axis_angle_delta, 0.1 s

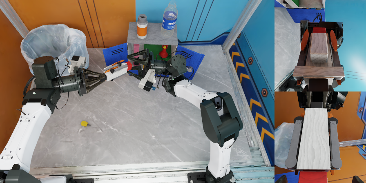R 424 30 297, 4 98 18, 3 -18 98, 79. L 354 132 311, 26 -95 -17, 5 -17 98, 22. Camera 2 18 860, 47 -3 -88, -5 -100 0

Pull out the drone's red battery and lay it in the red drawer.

right position: 0.0 -0.1 -0.7; rotation: -0.15 0.25 0.96 3.9; gripper: 8.0
left position: 0.0 0.0 0.0; rotation: -0.46 -0.08 -0.88 0.1; gripper: 0.0
